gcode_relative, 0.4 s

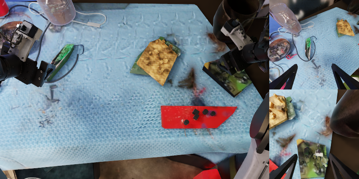R 487 -320 81, 40 28 -87, 57 -82 0, 84. L 410 259 173, 59 -36 -72, -50 -86 2, 91. Camera -2 6 847, 44 -2 -90, 0 -100 2

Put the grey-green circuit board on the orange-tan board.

T1 G91 G1 X-0.9 Y-3.4 Z-11.1 A0.4 B0.4 C-0.9 S83.5
T2 G91 G1 X-0.4 Y0.2 Z0.3 A0.0 B0.0 C0.0 S91.7
